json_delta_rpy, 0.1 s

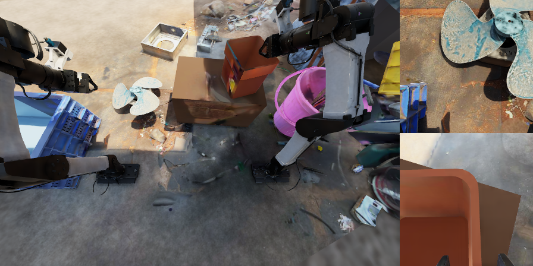R 412 -263 386, 66 21 -72, 30 -95 0, 39. L 273 443 312, 49 1 -87, -2 -100 -2, 95. Camera -84 16 710, 39 -5 -92, -1 -100 5

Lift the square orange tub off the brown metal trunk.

{"right": {"position": {"x": -0.1, "y": -0.7, "z": 0.5}, "rotation": {"roll": -0.1, "pitch": -0.2, "yaw": 0.0}, "grip": 0.00}}
